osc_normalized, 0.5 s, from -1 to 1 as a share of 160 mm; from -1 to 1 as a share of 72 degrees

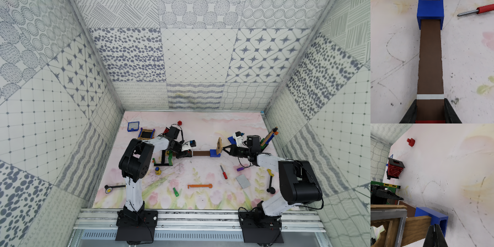R 363 -175 82, 49 69 -53, 20 -68 -71, 0. L 350 40 39, 1 -72 -70, -100 -3 1, 30. Camera -95 65 906, 62 1 -78, 1 -100 0

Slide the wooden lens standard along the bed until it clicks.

[0.020, 0.033, -0.072, -0.006, 0.012, -0.009, 1.00, 0.000, 0.000, 0.000, 0.000, 0.000, 0.000, 1.00]
